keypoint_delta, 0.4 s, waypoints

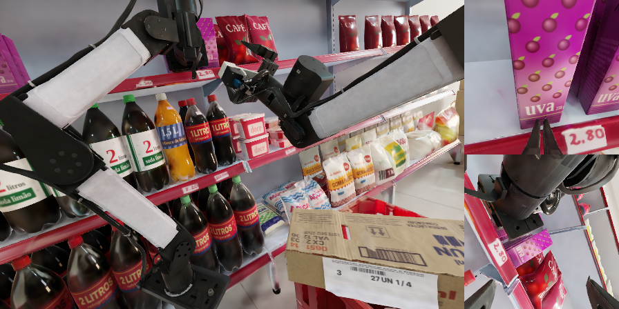R 24 -78 506, -53 -69 49, 60 -71 -36, 91. L -116 -119 599, -26 4 96, 96 2 26, 2. Camera 813, -5 28 96, 98 19 0

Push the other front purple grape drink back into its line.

R500500500497503502502497499 L501501504509502503500501502
